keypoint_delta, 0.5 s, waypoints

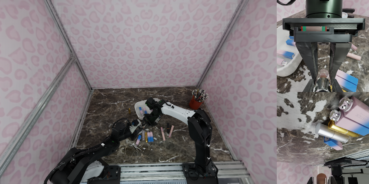R 35 789 347, -54 77 -33, 52 0 -85, 23. L 10 763 332, 80 34 49, 52 0 -85, 27. Camera 893, 0 75 66, 100 1 0

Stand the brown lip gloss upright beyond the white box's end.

R500500500502500496497500504 L500500500494500511507500489
